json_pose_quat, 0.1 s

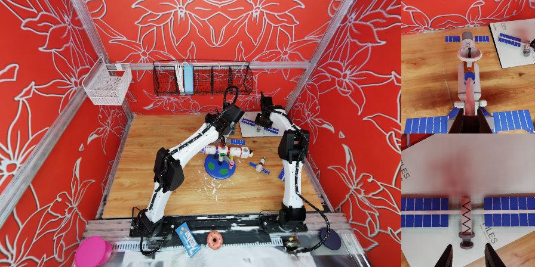R 571 -334 81, 42 -19 -89, -45 -89 -3, 38. L 409 -44 245, 69 -14 -71, -17 -98 3, 16. Camera -148 96 863, 64 -2 -77, -3 -100 1
{"right": {"position": [0.571, -0.334, 0.081], "rotation": [0.043, 0.943, -0.230, 0.235], "gripper": 0.038}, "left": {"position": [0.409, -0.044, 0.245], "rotation": [0.048, 0.921, -0.075, 0.379], "gripper": 0.016}}

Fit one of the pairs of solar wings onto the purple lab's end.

{"left": {"position": [0.404, -0.056, 0.233], "rotation": [0.042, 0.928, -0.066, 0.363], "gripper": 0.000}}
